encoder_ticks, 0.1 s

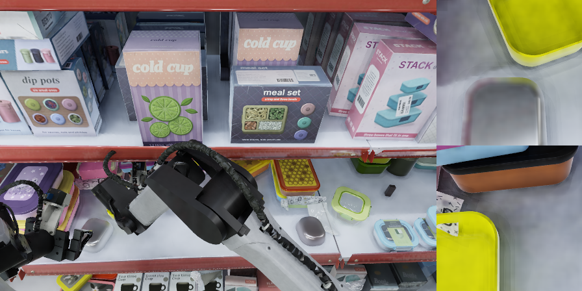R joints 55 153 96 8 34 42, 410 187 105, 77 12 -62, 5 -99 -12, 34. L joints 38 120 24 39 37 43, 297 333 123, 71 -21 -67, -28 -96 1, 93. Camera -84 -9 757, 73 -3 -68, -2 -100 1
2670,3788,3136,2139,2440,2529,34,2478,3413,2320,2488,2475,2537,93

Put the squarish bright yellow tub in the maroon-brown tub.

2675,3792,3140,2124,2417,2532,34,2478,3413,2320,2488,2475,2537,93
